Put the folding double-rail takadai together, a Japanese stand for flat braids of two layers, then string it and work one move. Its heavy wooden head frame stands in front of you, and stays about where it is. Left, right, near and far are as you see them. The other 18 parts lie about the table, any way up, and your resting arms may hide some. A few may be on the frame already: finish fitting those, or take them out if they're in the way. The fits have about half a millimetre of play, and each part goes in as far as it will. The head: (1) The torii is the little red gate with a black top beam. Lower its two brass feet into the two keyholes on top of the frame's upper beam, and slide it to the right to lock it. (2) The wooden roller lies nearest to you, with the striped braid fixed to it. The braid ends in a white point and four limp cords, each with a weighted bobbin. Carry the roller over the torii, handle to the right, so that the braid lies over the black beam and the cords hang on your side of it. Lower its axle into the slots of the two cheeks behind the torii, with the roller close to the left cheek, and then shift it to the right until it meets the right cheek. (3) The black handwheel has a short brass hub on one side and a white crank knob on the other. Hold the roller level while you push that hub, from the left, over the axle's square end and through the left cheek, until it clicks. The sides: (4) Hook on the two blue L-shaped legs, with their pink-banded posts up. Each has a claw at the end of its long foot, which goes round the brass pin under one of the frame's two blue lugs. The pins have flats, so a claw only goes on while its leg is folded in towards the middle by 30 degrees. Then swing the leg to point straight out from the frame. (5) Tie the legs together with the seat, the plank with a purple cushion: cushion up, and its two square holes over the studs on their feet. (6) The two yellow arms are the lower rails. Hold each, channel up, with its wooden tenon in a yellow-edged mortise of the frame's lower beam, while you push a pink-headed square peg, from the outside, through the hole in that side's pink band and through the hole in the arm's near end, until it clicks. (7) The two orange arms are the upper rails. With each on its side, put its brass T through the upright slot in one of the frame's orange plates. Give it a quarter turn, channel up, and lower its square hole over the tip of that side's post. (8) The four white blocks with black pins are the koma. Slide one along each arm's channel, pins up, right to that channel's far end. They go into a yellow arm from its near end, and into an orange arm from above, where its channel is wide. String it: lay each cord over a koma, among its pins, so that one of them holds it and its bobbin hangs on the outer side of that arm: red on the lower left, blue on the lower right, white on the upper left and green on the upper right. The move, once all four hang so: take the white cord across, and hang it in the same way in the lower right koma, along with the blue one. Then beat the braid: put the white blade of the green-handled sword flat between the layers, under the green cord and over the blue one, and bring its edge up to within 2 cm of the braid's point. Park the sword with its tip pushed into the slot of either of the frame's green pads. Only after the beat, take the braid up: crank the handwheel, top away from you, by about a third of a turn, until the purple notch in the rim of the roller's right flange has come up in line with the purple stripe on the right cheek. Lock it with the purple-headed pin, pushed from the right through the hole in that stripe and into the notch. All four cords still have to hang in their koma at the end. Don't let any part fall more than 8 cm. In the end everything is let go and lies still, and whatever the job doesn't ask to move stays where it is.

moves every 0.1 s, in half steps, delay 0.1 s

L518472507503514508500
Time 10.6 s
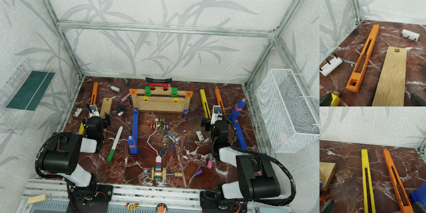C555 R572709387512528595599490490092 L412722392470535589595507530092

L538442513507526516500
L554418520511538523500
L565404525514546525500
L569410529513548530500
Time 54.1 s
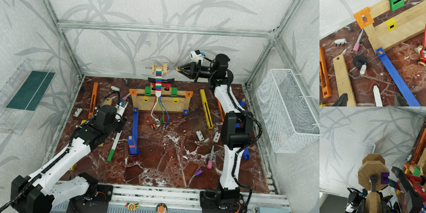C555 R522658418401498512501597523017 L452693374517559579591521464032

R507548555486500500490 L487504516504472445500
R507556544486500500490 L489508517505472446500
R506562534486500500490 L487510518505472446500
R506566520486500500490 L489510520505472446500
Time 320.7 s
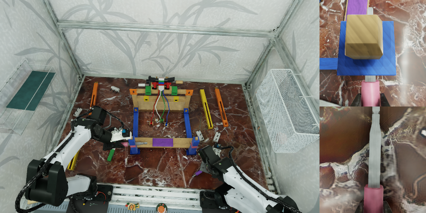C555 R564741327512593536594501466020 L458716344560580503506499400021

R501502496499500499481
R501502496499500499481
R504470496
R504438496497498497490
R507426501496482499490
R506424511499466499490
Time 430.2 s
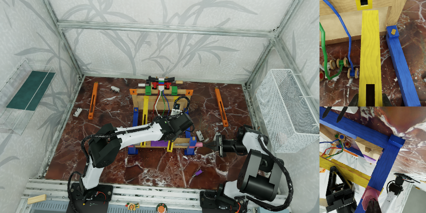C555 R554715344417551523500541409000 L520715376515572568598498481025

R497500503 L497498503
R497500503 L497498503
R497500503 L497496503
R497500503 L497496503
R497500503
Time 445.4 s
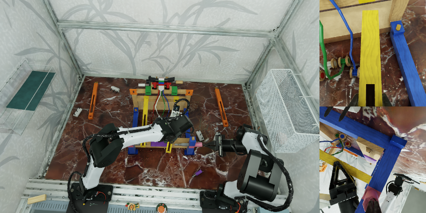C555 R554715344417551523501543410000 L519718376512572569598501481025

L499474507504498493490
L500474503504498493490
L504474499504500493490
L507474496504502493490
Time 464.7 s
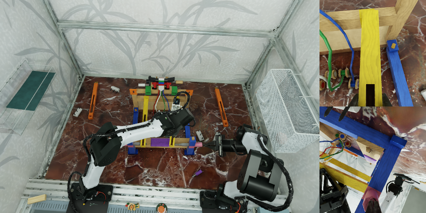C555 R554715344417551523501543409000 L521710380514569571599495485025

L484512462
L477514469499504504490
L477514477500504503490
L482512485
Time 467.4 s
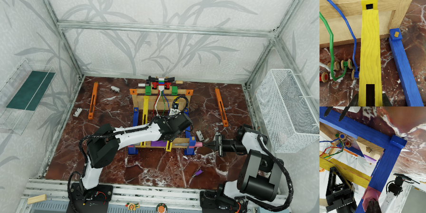C555 R554715344417551523501543409000 L518713377514570570598498482025

L504508504
L504508504
L501510504
L501510504
L503510503
L501510501
L501510501
L501510501
L501510501
L504510501499498501490
L507508504499496501490
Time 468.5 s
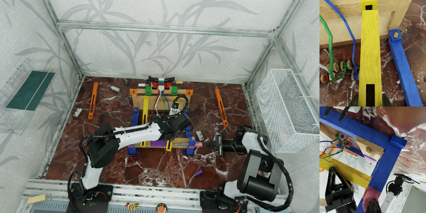C555 R554715344417551523501543409000 L519714377514570570598498482025

L507504504500494500490
L501500501500494503490
L494500497500494503490
L493502496500494503490
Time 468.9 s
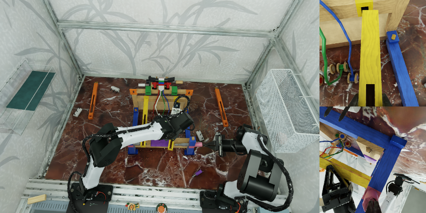C555 R554715344417551523501543409000 L521714378514570570598497482025

L490506496499496504490
L489506497499496504490
L489504497500496506490
L491506494499496504490
L490506496499496504490
L490504496499496504490
L491504494
L491504494
L491504494
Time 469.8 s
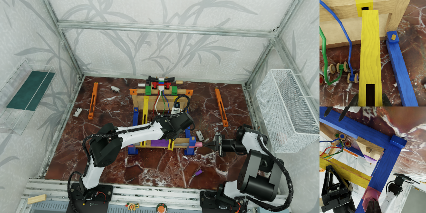C555 R554715344417551523501543409000 L521714378514570570598497483025

L493504496
L493504496
L493504496
L490504496
L490504496
L492504497
L493504496
L494504497
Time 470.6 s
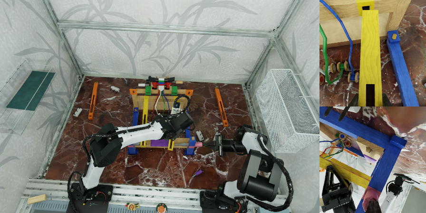C555 R554715344417551523501543409000 L520714378513570570599498483025

L493504499
L493502499
L493502499
L494502497
L493502499
L494502497
L493502501
L494502503
L494502506
L496502507
L494502509
L493502510501496504490
L492502509
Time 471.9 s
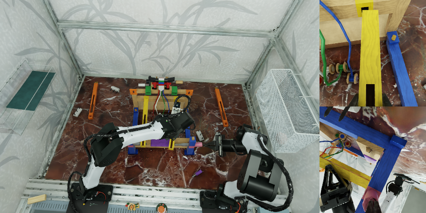C555 R554715344417551523501543409000 L521714379514570570599497484025

L490502504
L489502503
L489500503
L489502503
L489502503
L489500503
L489500503
L489502503
L489502503
L489500503
L489502503
L489500503
L489500503
L489500503
L489500503
L489500503
L490500504
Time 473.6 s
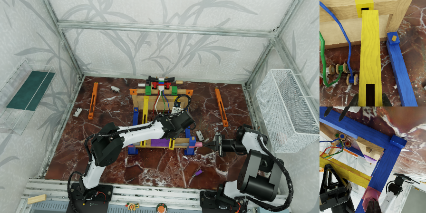C555 R554715344417551523501543409000 L521714379513570570599498484025

L493500501
L496500501
hold
hold
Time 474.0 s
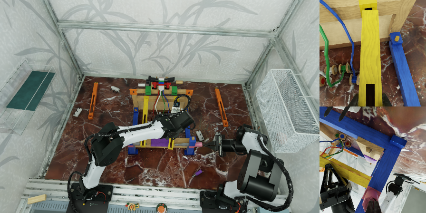C555 R554715344417551523501543409000 L520714380511570570599499485025

hold
L497500503
L496500504
L497500503
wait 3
L500500503
L500500506
L501500507
L501500510
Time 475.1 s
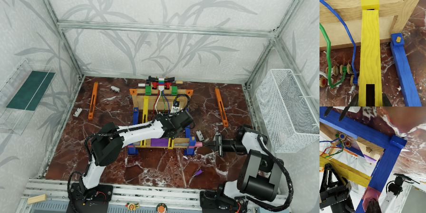C555 R554715344417551523501543409000 L519714380511570570599499486025

L501500507
L501500504
hold
hold
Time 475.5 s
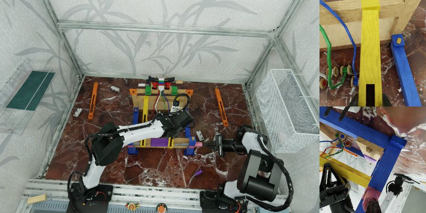C555 R554715344417551523501543409000 L519714381511570570599499486025

hold
hold
hold
hold
L504502504
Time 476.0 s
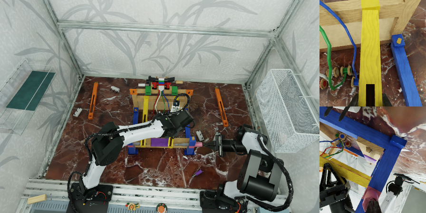C555 R554715344417551523501543409000 L519714381511570570599500485025

L504502507500498497490
L504502507
L504502507
L504502504
L504502504
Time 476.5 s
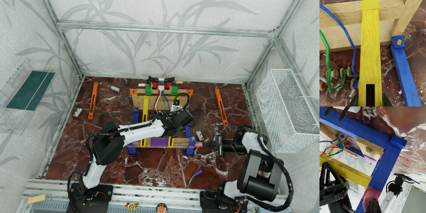C555 R554715344417551523501543409000 L520714382511570570599500485025

L504502504
L504502504
L504502504
L504502504
L503502503
L503502503
L504502501
L504502499501496499490
L504502499
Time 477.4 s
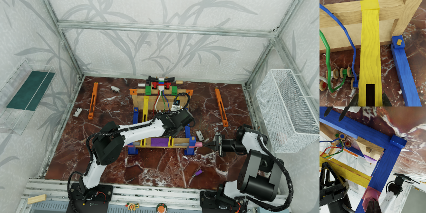C555 R554715344417551523501543409000 L520714382510570570599500486025

L503502500
hold
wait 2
L504502499501496499490
L507502499501494499490
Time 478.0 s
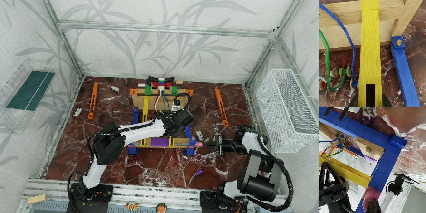C555 R554715344417551523501543409000 L520714382510570571599499487025

L508502500501492499490
L510502499500490500490
L510502499500490500490
L511500500500490500490
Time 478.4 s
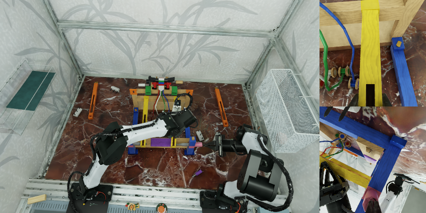C555 R554715344417551523501542409000 L522714382506570571600500492025

L506502500500492497490
hold
hold
hold
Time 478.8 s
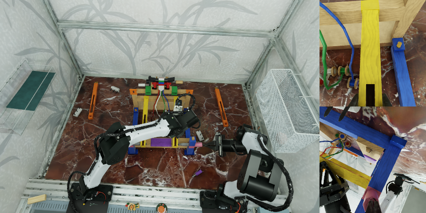C555 R554715344417551523501542409000 L522714382504570571600501493025

hold
L507500499499492496490
L511500500499490496490
L514500500499486499490
L513500499499488501490
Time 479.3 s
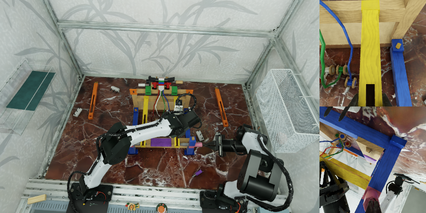C555 R554715344417551523501542409000 L524714382502570571600498499025

L507500499499492501490
L506500500500494497490
L506500500500496494490
L506500500500496494490
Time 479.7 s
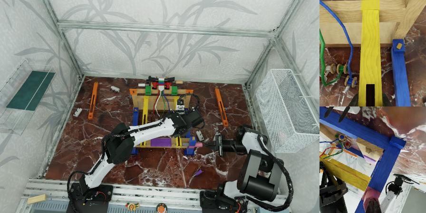C555 R554716344417551523501542409000 L524714382499570571600501500025

L506500500500496494490
L506500500500496494490
L506500500500496494490
L506500500500496494490
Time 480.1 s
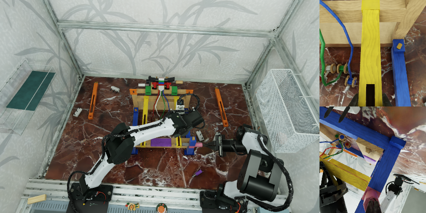C555 R554716344417551523501542409000 L524714382499571571600502500025

L500502500500500494490
L494502500501504493490
L496502499500506494490
L496502499500504494490
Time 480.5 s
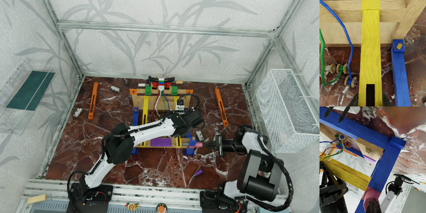C555 R554715344417551523501543410000 L524714382500570571600499500025

L496500499
L496500499
L496500499
L496500499
L496500499
L496500499
R528492497 L490498496499504504490
R558486493 L483496492500502508490
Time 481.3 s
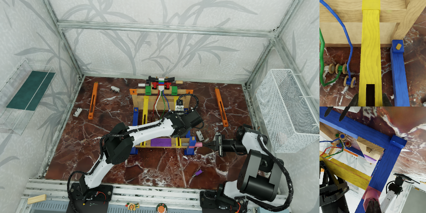C555 R554715344417550523501543410000 L524714382501570571600499500025

R566482495507494490540 L483496492500502508515
R562486497515484479540 L484496493500502508515
R540492500521474465534 L489474472500502506514
R531498508521472459509 L491454449499502504500
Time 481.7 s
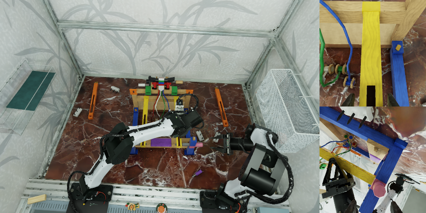C555 R563711346418552525504548413043 L524714382501569572600498501038

R524508507514478463505 L493454448
R523508517514480463500 L490424456499502504510
R527506527514482460500 L483396469499502504510
R533502538517482458500 L474384480499500504506
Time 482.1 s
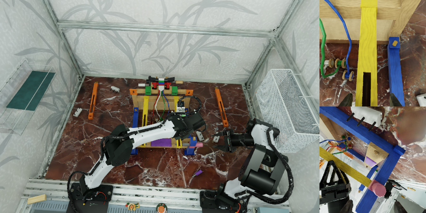C555 R564710348423560521518552417047 L526709378502570572600496502048

R538502549518484456500 L450394493497502508500
R543506554517484458500 L426416503494502514500
R544510558515486459500 L408426513493502518500
R540514545511490466500 L426438509493504516500
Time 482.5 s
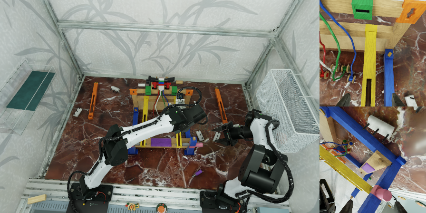C555 R566707356431569520533555424047 L521697382500569573600494506048

R541516544511490466500 L426448503493508513500
R544514549514488463500 L421464498493512513500
R547512561517484460500 L405476499493512513500
R543512551515486465500 L425478499493512510500
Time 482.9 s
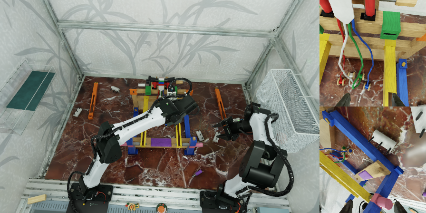C555 R569708361437576519543554428047 L510692386496569572600498508048

R545514551517486466500 L431484505494512506500
R548514551518486465500 L435496503494514506500
R551514559521484462500 L422510502493514507500
R547512552518486465500 L438500500496514504500
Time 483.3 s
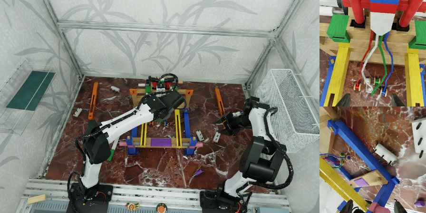C555 R572708367444580520553553434047 L497693390493570571600500509048

R547514552521486465500 L441494503497514503500
R551516554521484465500 L442498502499516501500
R554516559524482462500 L429506503497514503500
R550514555522486466500 L443504500497514503500
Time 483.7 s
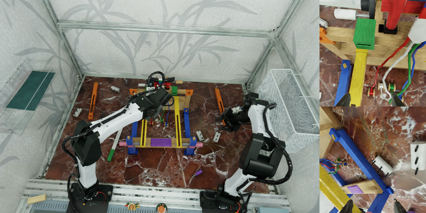C555 R575709372451584521563552441047 L485695393493570571599501510048

R550514555522486466500 L445500502497514503500
R553514555524484465500 L445504502497516503500
R557516562527482462500 L432512500497516503500
R550512555525486466500 L445506499497516503500
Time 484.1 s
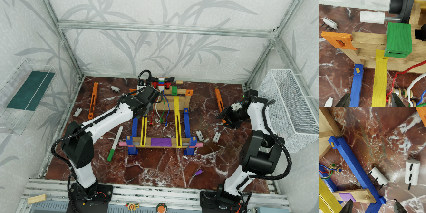C555 R579711376457587524571549450047 L474698397491571570599501511048

R550512555525486466500 L446504500499516501500
R553512558528486466500 L449502503500518500500
R555516563531484463500 L438510500499518501500
R551514556527486467500 L450504499499516501500
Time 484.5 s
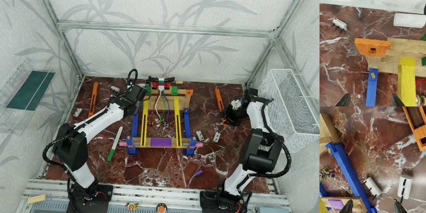C555 R582713381462588529579547460047 L462700400491571570599501512048

R553516555527488465500 L453502502500518500500
R553518555527488465500 L453504504500518500500
R557522559530486462500 L441508503500518500500
R550522552524488467500 L453504502500516500500
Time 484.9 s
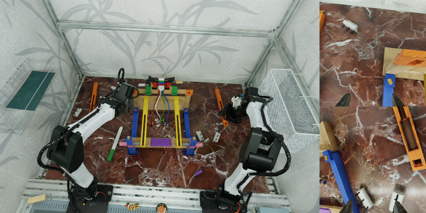C555 R585714386468588535585542470047 L450703403490571569599501513048

R550524552527490467500 L458502503500518500500
R551524556528490466500 L458502506503520500500
R554524559531490463500 L446508509501520499500
R551516556528492466500 L458504503503518500500
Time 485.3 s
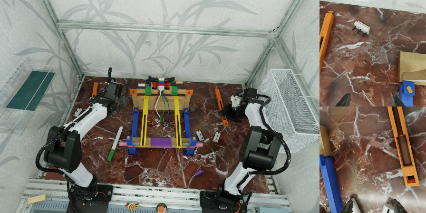C555 R587718390473588540590537479047 L438706406490572569599501513048

R551516559530492467500 L463504509503518500500
R553516563531492466500 L465508513503520500500
R554520568534492463500 L455514517503520500500
R548516559530496467500 L462518513500518500500
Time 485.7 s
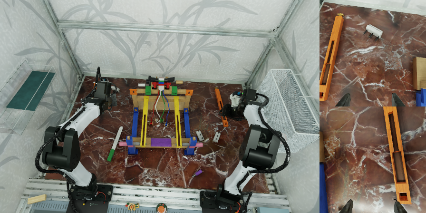C555 R590721394477585547594531488047 L427706410490570571599500514048

R548512562530498467500 L468532516497520500500
R547508569531498466500 L469540520497520500500
R547512575534496463500 L462544527499520499500
R543510565530498467500 L470532521500518500500
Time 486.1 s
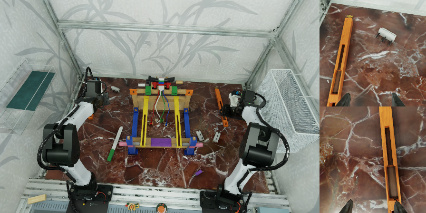C555 R592724400482583553597524495047 L417711413490571569599499514048

R543508568530500467500 L475528526503518500500
R543504576531502466500 L478524534506520500500
R541504580532502467500 L472526540506518500500
R539506580531502466500 L462528547506516500500
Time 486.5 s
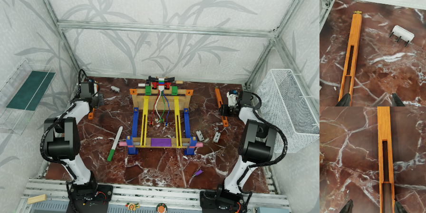C555 R593728406487580559599516500047 L408719417490573568599499515048

R540502579531504469500 L466522551507518501500
R540492568528504472500 L487506541508518500500
R540482559525506474500 L494506537507518501500
R540474554525508477500 L499504533507518501500
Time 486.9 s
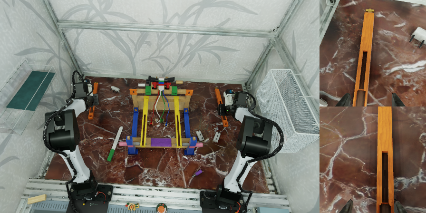C555 R593733411490578562599510503047 L400725422490573568599499515048

R538472552524508479500 L493506535507518501500
R536474549523508480500 L499504524507516501500
R534476545521508482500 L503502520506516500500
R534472542520508483500 L507498521506516500500
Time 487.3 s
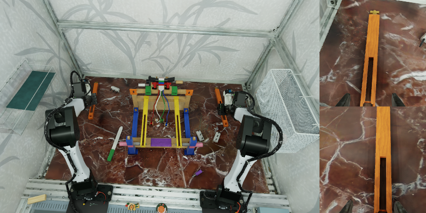C555 R593733413491576564600508504047 L397728426491572568599499515048

R536470541520508483500 L509498523506516500500
R536472541520508483500 L506498520504516501500
R536472541520508483500 L509496514504516501500
R536472541520508483500 L510496516504516501500
